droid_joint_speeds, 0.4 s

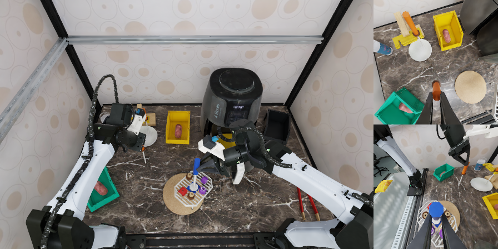R joints 39 75 64 -31 -49 -25, 194 5 270, -8 89 -44, 99 1 -16, 18. L joints -12 76 75 -57 4 8, 324 230 234, 49 -17 -85, -33 -94 -1, 14. Camera -121 58 884, 63 -2 -78, -2 -100 1

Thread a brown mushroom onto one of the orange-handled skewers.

[0.10, 0.40, -0.22, 0.37, -0.18, -0.22, 1.00, 0.00, 0.00, 0.00, 0.00, 0.00, 0.00, 1.00]
